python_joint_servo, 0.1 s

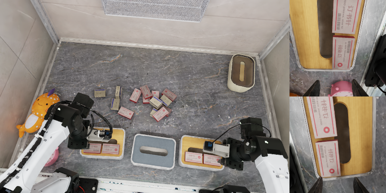R joints -1 59 45 -72 -13 -82, 155 -270 112, 7 22 -97, 99 -17 3, 47. L joints -14 67 54 -78 0 70, 159 262 127, -3 0 -100, -99 -12 3, 47. Camera -25 29 917, 45 2 -89, 9 -100 2
right.servo_j([-0.014, 1.026, 0.785, -1.254, -0.224, -1.434])
right.gripper.move(0.047)
left.servo_j([-0.247, 1.178, 0.943, -1.356, 0.003, 1.225])
left.gripper.move(0.047)

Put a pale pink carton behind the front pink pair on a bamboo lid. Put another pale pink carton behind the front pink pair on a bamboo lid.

right.servo_j([0.354, 1.165, 0.942, -1.201, -0.067, -0.739])
right.gripper.move(0.074)
left.servo_j([-0.275, 1.296, 1.063, -1.350, 0.036, 0.690])
left.gripper.move(0.075)
